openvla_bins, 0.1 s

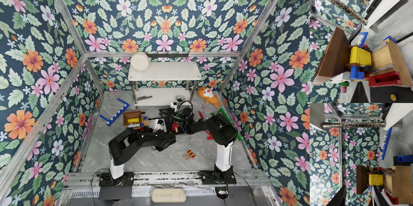R 44 66 891, -94 -28 22, 0 63 78, 39. L -64 169 854, -55 -43 72, 57 43 70, 0. Camera 908, 0 -63 -78

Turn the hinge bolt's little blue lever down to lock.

128 128 128 128 128 128 108 129 125 130 129 129 128 0
